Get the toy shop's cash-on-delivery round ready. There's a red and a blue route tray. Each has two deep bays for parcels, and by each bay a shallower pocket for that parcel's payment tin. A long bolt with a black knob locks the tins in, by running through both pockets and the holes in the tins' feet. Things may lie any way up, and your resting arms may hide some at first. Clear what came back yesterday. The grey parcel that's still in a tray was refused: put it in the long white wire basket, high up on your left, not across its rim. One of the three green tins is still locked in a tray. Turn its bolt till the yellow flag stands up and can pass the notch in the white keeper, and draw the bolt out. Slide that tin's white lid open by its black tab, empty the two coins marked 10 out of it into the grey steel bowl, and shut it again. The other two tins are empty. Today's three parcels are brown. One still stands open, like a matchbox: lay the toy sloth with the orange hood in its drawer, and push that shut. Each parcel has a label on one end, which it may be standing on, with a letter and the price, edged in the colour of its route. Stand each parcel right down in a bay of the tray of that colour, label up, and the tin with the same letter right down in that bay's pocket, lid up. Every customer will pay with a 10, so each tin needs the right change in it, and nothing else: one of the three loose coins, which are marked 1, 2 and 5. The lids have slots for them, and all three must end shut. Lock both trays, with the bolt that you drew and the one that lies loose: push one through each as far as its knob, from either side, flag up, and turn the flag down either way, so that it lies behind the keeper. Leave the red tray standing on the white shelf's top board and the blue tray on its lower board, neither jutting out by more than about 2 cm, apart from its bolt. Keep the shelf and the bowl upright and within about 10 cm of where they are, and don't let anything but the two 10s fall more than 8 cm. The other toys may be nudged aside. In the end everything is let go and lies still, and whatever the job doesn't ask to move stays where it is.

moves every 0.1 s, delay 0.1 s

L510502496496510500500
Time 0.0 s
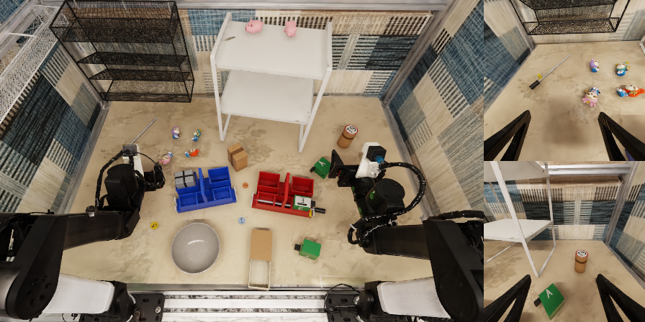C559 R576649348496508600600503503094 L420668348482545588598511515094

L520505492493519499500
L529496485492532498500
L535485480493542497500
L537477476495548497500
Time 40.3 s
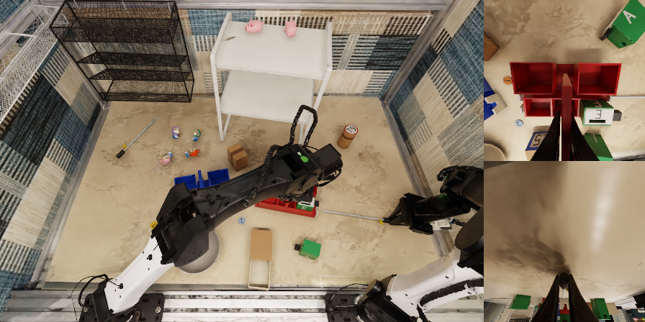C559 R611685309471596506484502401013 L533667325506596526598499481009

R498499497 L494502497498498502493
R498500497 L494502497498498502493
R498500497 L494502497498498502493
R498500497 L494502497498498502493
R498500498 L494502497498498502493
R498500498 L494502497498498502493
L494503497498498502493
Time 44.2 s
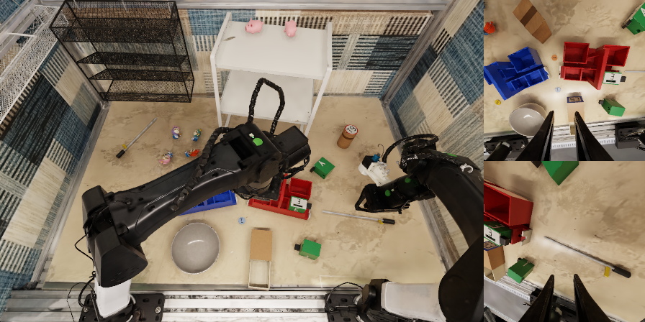C559 R579665313471595506592526528029 L508644315501598522598503482026

R468495510519449500500 L502486502504501495500
R468495510519449500500 L502486502504501495500
R468494511519450500500 L502486501504501496500
R468493512519450500500 L501488501503500496500
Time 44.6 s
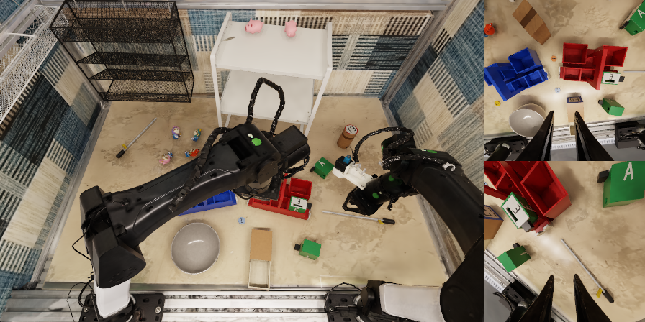C559 R570664313470595505567517572029 L509642316504597524598501482026

R469492513519453501500 L501493501
R470490515518456501500 L501498500
R476490515515467502500
R480492514511477502500 L500503500
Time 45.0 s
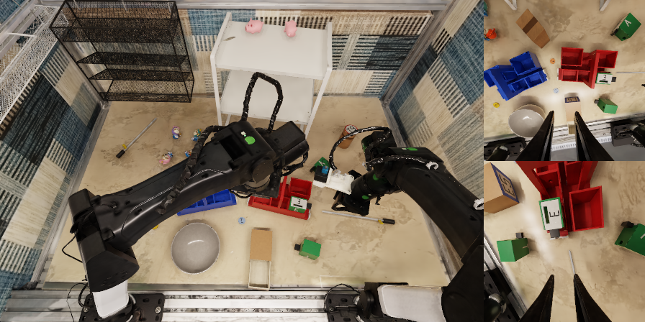C559 R562662315469595504530505595029 L509640316507596526598498482026

R487495511507487503500 L500503500
R491497509505493503500 L500502500
R494498509504496503500
R494498509503497503500
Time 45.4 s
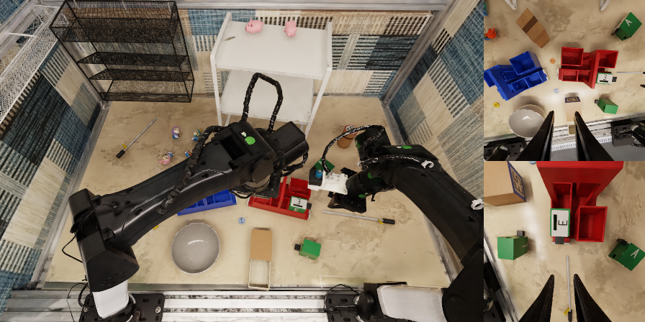C559 R560662315469595505521502598029 L509640316506596525598498482026

R494498509503497503500
R494498509503498503500
R495498508502498503500
R496500506
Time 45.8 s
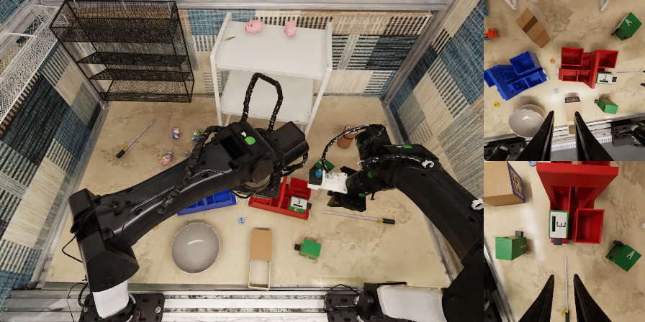C559 R560661316468595506520500598029 L509640316506596525598498482026

R497501503
hold
hold
hold
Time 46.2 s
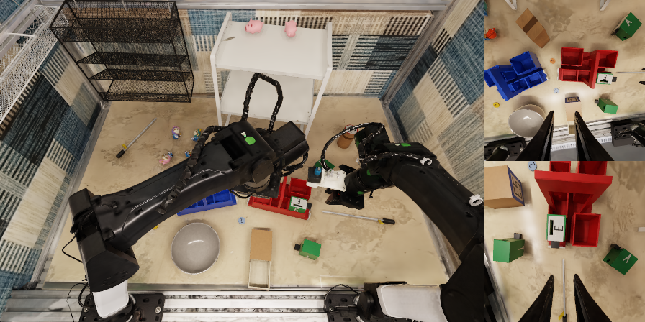C559 R559661317466594507519500598029 L509640316506596525598498482026

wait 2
R496500497500502500500
R492500495500503499500
R490500493500504499500
R492500492500506499500
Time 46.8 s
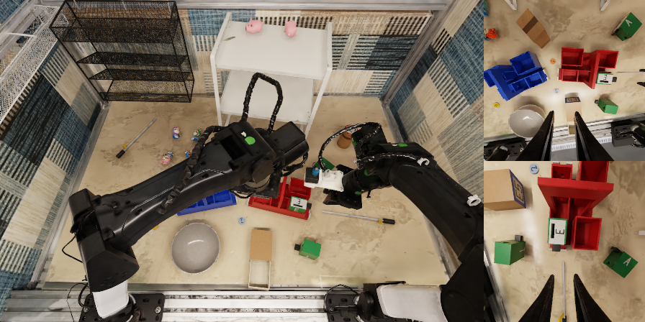C559 R556661317466594506517500599029 L509640316506596526598499482026

R495501491500507499500
R497502492499507499500
R497502492499507498500
R498502493499507498500
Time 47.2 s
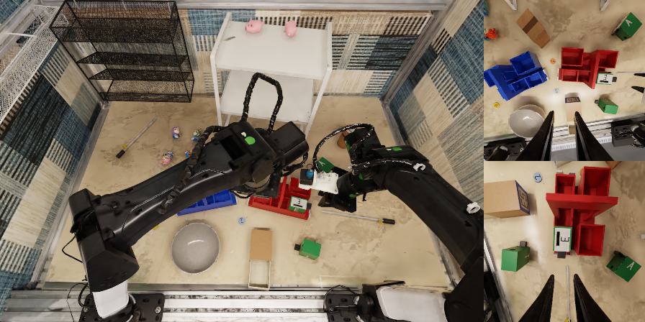C559 R553661315465593507520500598029 L509640316506596526598499482026

R500502493500506498500
R504503495500505497500
R506503496500504497500
R506503497500503497500
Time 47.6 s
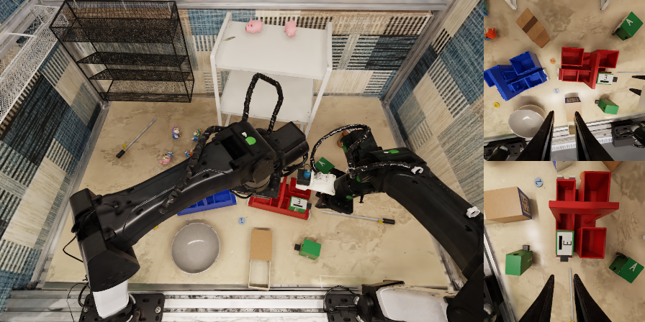C559 R551660315465593507522501597029 L509641316506597525598499482026

R506503497500503497500
R506503497500503497500
R505503497500503497500
R504501498
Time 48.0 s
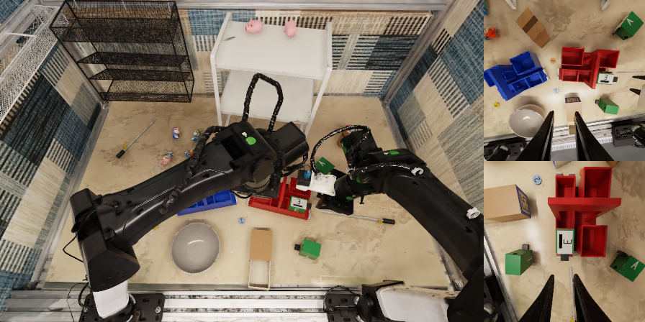C559 R552661314466594507524501597029 L509641316506597525598499482026

R502501499
hold
hold
hold
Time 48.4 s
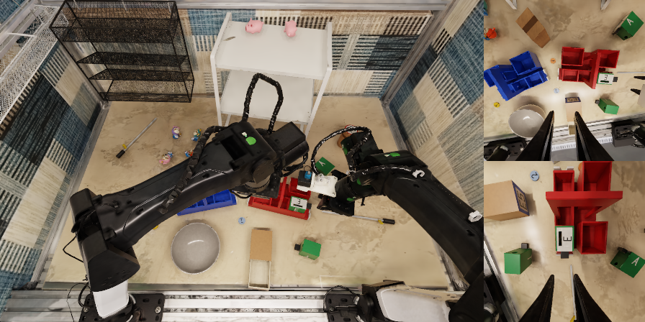C559 R553661314468594508526500597029 L509641316506597525598499482026

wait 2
R499501502501500501500
R498502505
R496506506502500501500
R494510508
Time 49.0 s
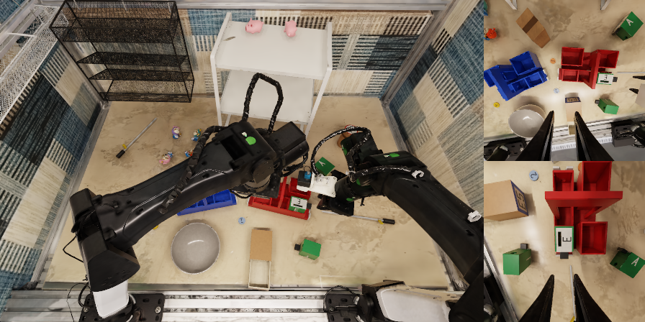C559 R553662314468594510525499597029 L509640316506597525598499482026

R493516506
R493518506
R495516505
R495514504
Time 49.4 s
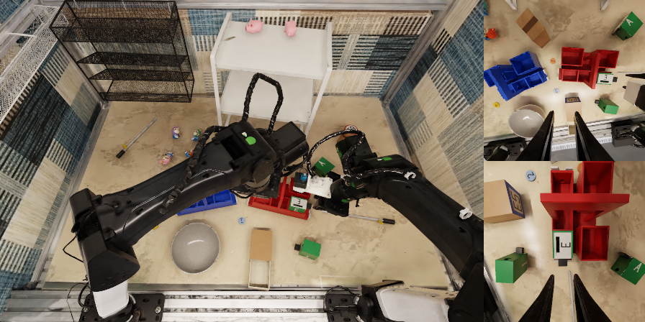C559 R551666315467594510525499597029 L509640316506597525598499482026

R496512504
R496513503
R498511503
R498511502
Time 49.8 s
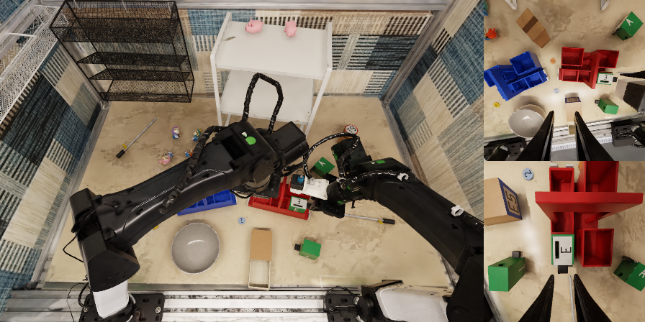C559 R549668315467594511525498597029 L509640316506597525598499482026

R498511501
R498511500
R499510500497500500500
R500508500
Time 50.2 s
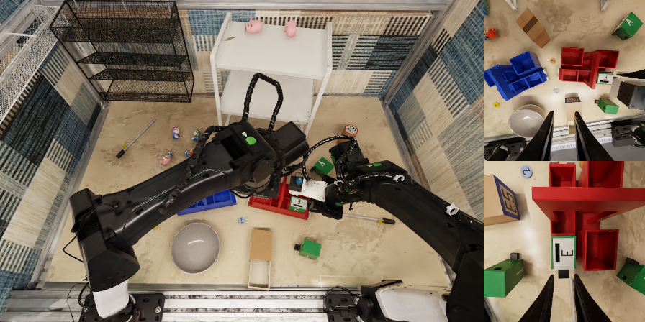C559 R549670315467594511525498597029 L509640316506597525598499482026

R500507500
R500505500
R500504500
R500504500
R500504500
R500504500
R500504500
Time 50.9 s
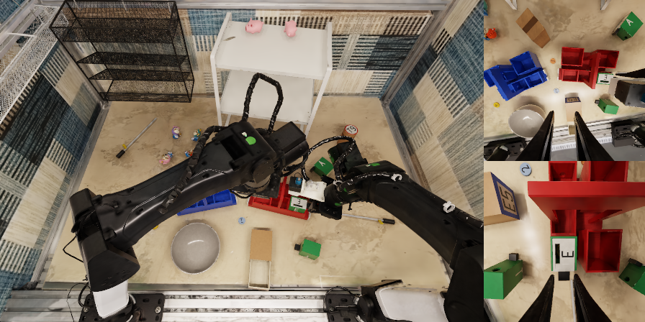C559 R549671315467594509525499597029 L509640316506597525598499482026

R500502500
hold
hold
hold
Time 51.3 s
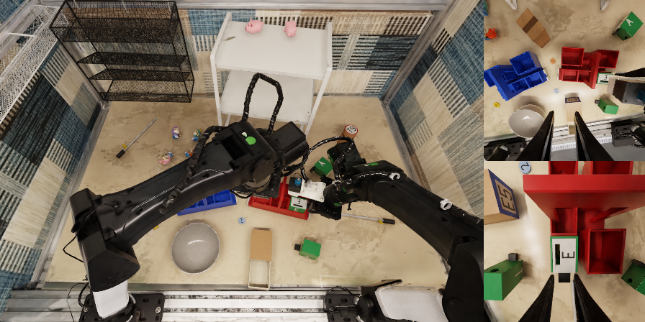C559 R549672315467594509525500597029 L509640316506597525598499482026

R499500500500499500479
R499500500500499500479
R499500500500500500490
R499500501500500500494
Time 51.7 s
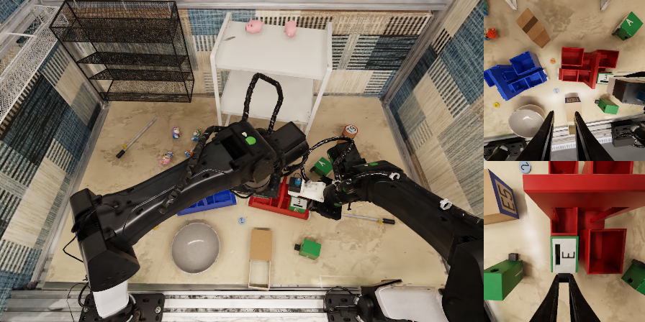C559 R549672315467594508525500597015 L509640316506597525598499482026

R499501501500500500494
R499503502501500500494
R499505502
R500507501500500500490
R501506500
R503507499500499500490
R506507497
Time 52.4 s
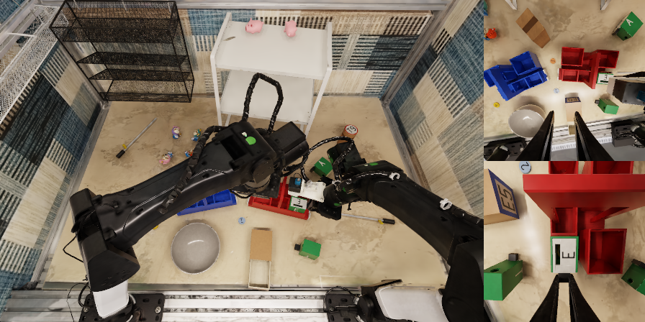C559 R549672315467594508525500597015 L509640316506597525598499482026

R510507496
R514507494
R518506493500498498490
R521506492500498496490
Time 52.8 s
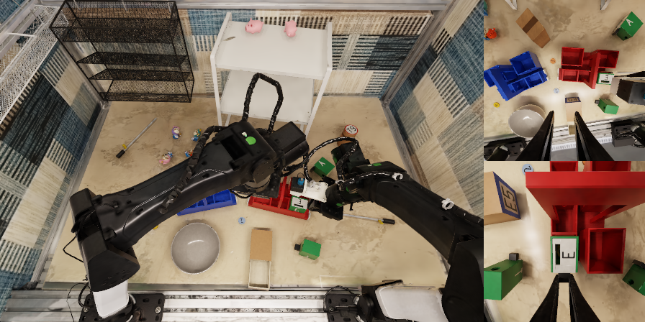C559 R550672315462592508524501597015 L509640316506597525598499482026

R522506491499499495490
R521505492499499494490
R520505492499499494490
R520505492499500494490
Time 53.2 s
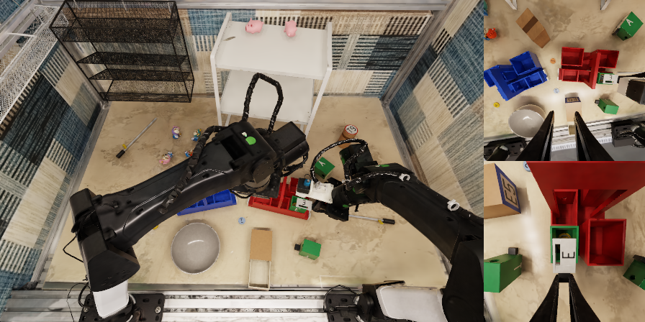C559 R553672314462592508524501597015 L509640316506597525598499482026

R520505492500500494490
R518505493500501494490
R517505494500501494490
R515504495499501494490
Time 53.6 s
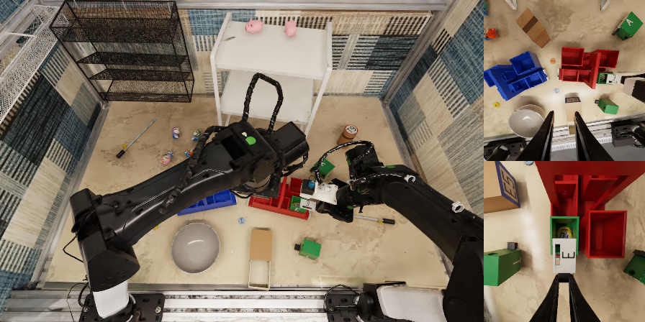C559 R556673314462592509524501597015 L509640316506597525598499482026

R513504495499501494490
R512504496499501494490
R512504496500501494490
R512504496500501494490
R512504496500501494490
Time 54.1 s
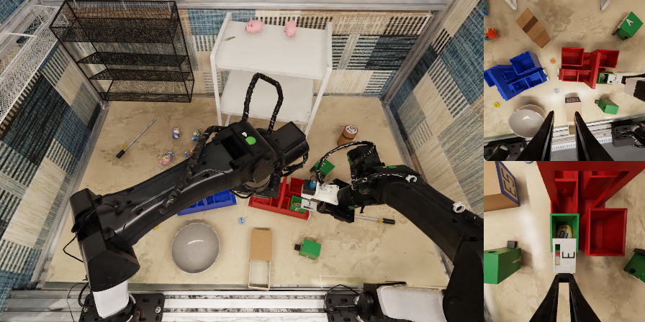C559 R556673313462592509524501597015 L509640316506597525598499482026

R510504497499501495490
R508504497499501495490
R507504497499501496490
R506503498499501496490
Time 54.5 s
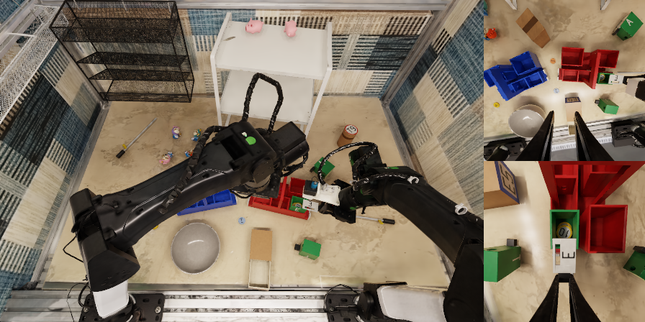C559 R557673313463592509524500597015 L509640316506597525598499482026

R506504498499501496490
R505504498499501497490
R504503499
R503503499
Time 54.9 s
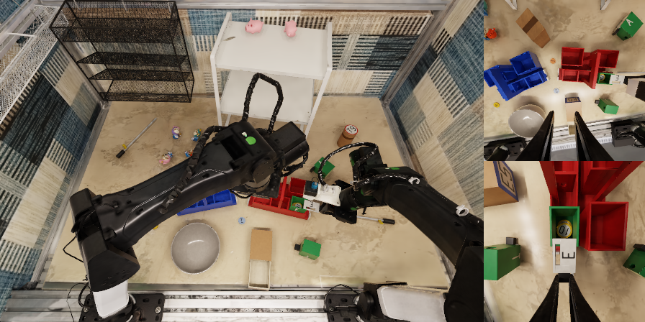C559 R558673313464593509524500597015 L509640316506597525598499482026

R503503499
R503503499
R503503499
R503503499
R503503499
R503503499
R503503499
R502503499
R501502500 L487493495499501502500
R500501500500500500490 L473487490498502503500
R500501500500500500514 L451472484498502503500
R500501500500500500514 L432458479
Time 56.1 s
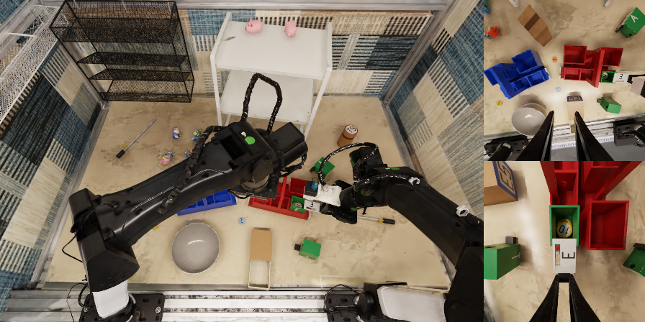C559 R558673313465593509524499597016 L504640315503597524598502481026

R500497496498500501511 L436453481501501498500
R494488494497499505500 L449458484502501496500
R495477493496501503500 L472479488
R496467495496504501500 L487497491498502501500
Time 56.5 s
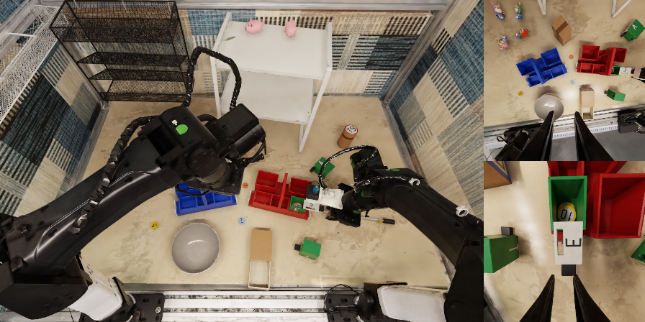C559 R562674309473596504526503597027 L487624311507596529599498484026

R484455506498506493500 L495506493497503502500
R472449512498507487500 L497506494497502502500
R451461517498505483500 L497505495497502501500
R442479518496505481500 L498504496498502501500
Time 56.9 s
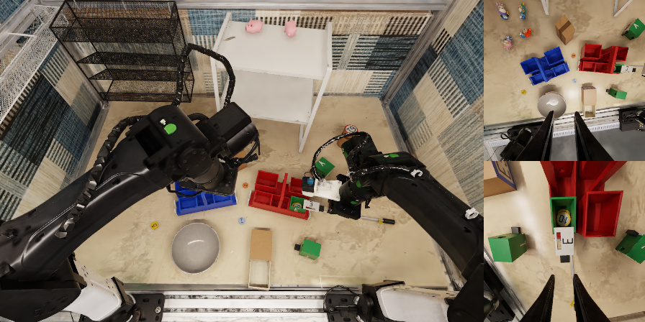C559 R556661314488599507526497596027 L486624311506596527599499483026

R447499512494503487524 L498504496
R456507507494501493524 L499501497
R474502503497502500512 L499499499
R482496501499502503500 L500497499
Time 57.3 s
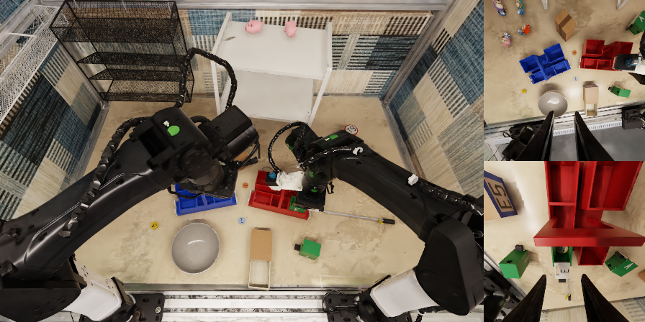C559 R544663317503600501523498597051 L486626310505597525598500482026

R485493500499502506500 L499497500
R485492499499501507500 L499497500
R484492499499501507500 L499497500
R484492500499501507500 L499497500
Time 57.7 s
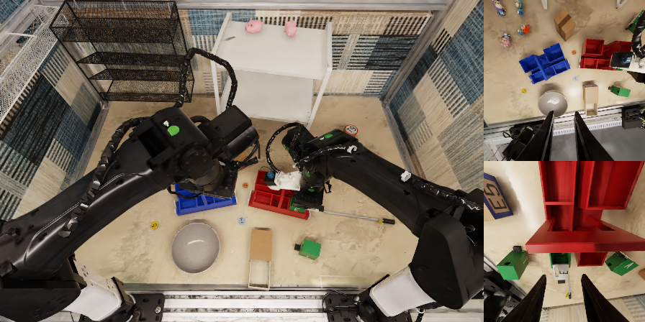C559 R544664318506600501525497597051 L486626310505597525598500481026

R485494499499500506500
R488497498498500506500
R493500496498500504500
R496500498498500502500
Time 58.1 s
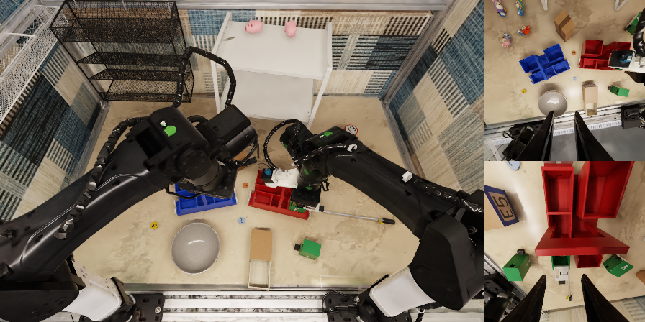C559 R541662318501600501525499597051 L486625310506596526598499481026

R498500499
hold
hold
hold
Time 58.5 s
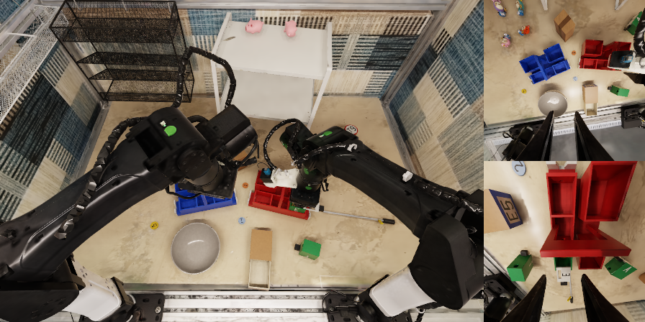C559 R540662318500600500525500597051 L486625310506596526598499481026

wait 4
R500501501
R500503502501499501500
R500507502
R500511503502498501500
R500517502
R501522500
R501524500
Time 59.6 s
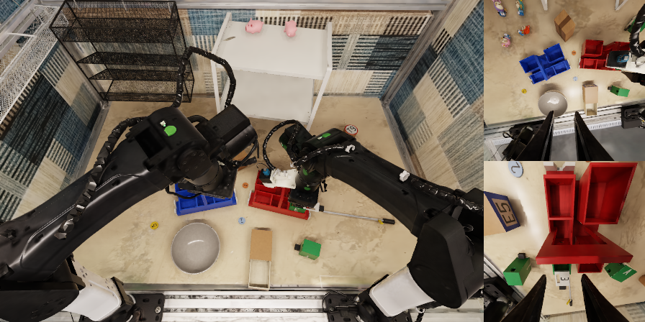C559 R540664318499600501525499597051 L486625310506596526598499481026

R501523500
R501517500
R501515500
R502513500
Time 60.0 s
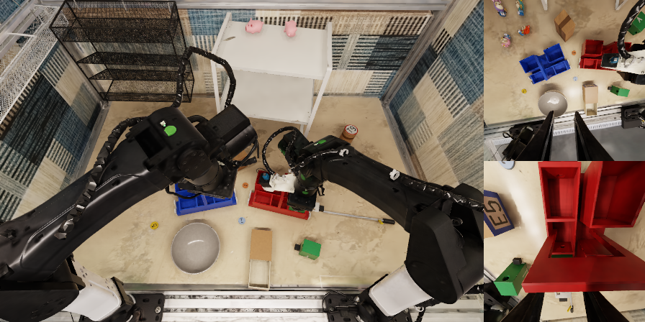C559 R540669318499600501525499597051 L486625310506596526598499481026

R502514498
R503515497499499499500
R503515497
R503513497
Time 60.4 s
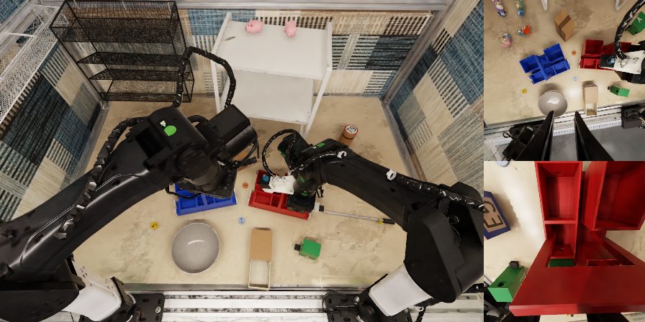C559 R540672318499600501525499597051 L486625310506597526598499481026

R504511496499499499500
R504508496
R503507497
R503507497
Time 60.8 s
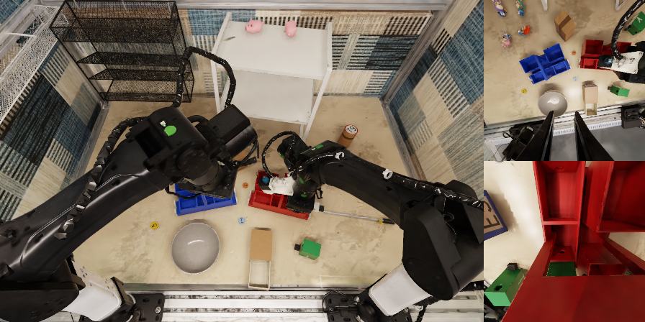C559 R540673318500600501525499597051 L486625310506597526598499481026

R503507497
R503506496
R503505497
R502503499
hold
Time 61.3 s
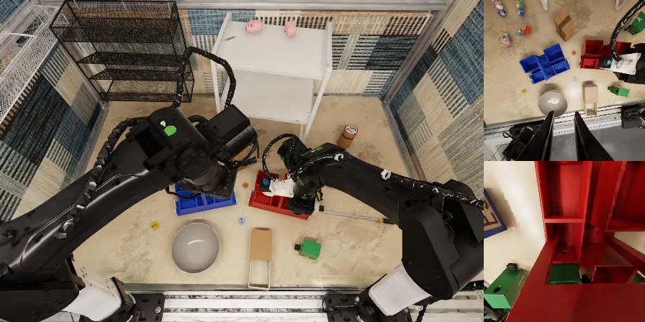C559 R540675317500600500524500597051 L486625310506597526598499481026

hold
hold
hold
R501500500499500500473 L500499503498499491500
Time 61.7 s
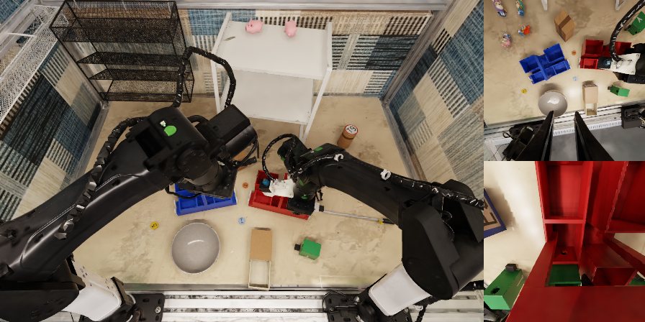C559 R540675317500600500524500597051 L486625310506597526598499481026

R501500500499500500473 L499498506496498483500
R501500499499500500486 L484497512494492471500
R500499499500500500492 L474495515493487462500
R502496496498500499492 L471494518493482456500
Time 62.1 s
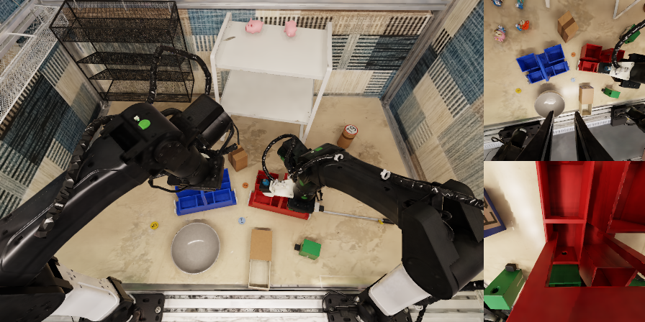C559 R540675317500600500523500597033 L477626314521595522598479496026

R503492494497500498491 L477491521494481453500
R504481492496501498490 L492491525495480451500
R504470492496502498490 L500491529494478450500
R503459493499507500490 L514488532495477449500
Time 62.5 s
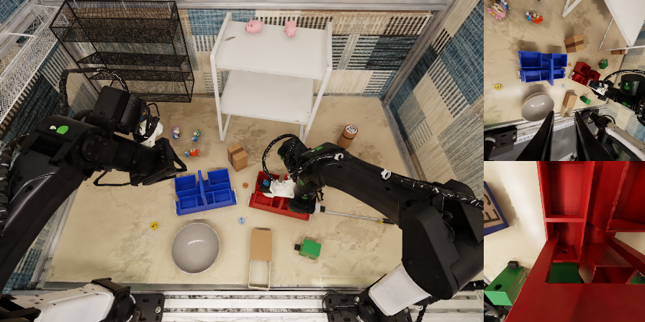C559 R541673316501600498523502597033 L463626321550582528577443528026

R502452492502513502490 L521482535497475449500
R503448486507526507490 L534474534499475447536
R505447480511537511490 L541468534500475445536
R504450476512545515490 L549470532500476448518
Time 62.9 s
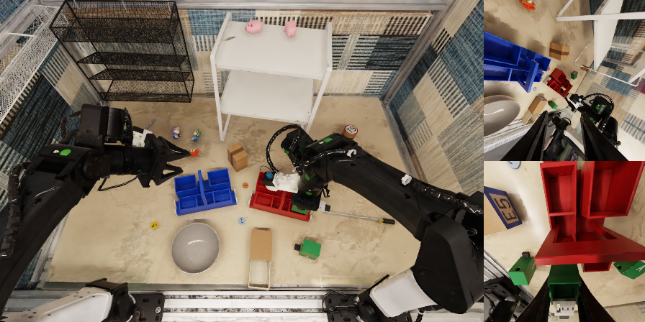C559 R542660314498600503540498592033 L467628329569558543533421552062

R503457472511550518490 L556472530500477451500
R499463477508551521490 L551485519500485465500
R495466483507551524490 L541497511499491477500
R490466494506551527490 L523497509501495487500
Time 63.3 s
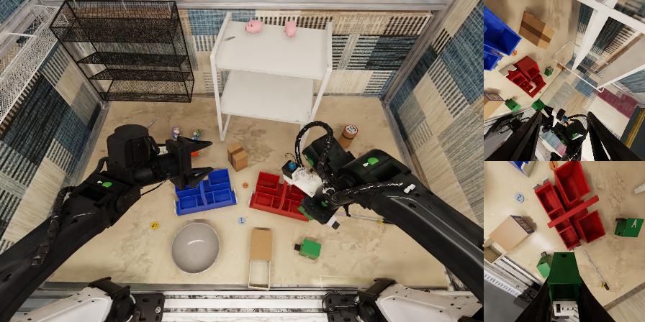C559 R544650306488598516572497569033 L482629332576538552500420560062

R486467500506550530490 L512496507502497492500
R479466510506548533490 L506493505504499494500
R475465516506547536490 L506494503504501495500
R469464524505546539490 L506496501504502497500
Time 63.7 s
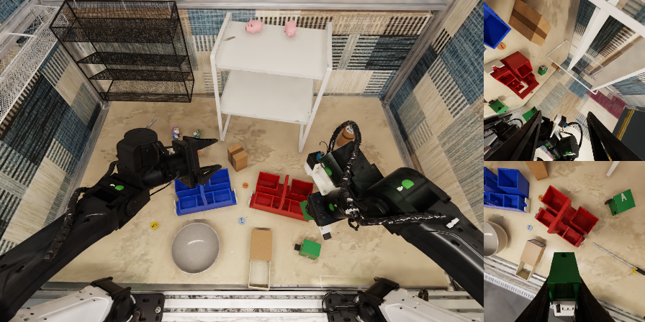C559 R542642304476592530595517524033 L485628334576534556491421561062

R465463530504545542490 L506498500503502497500
R459461536503543545490 L505500500502502498500
R455459541502541547490 L505499499502502498500
R450458546501539549490 L504498499
